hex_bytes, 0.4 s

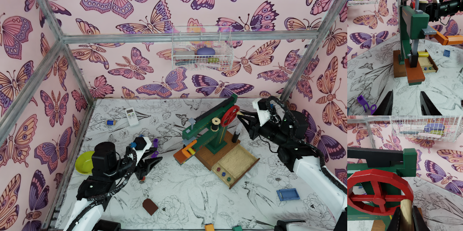R 251 598 488, -63 18 75, 77 3 64, 15. L -70 631 343, 82 25 51, 53 -1 -85, 38. Camera 880, -1 77 64, 100 2 0

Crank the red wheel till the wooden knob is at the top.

9386EB7C3800800800EC680080080080080080098A
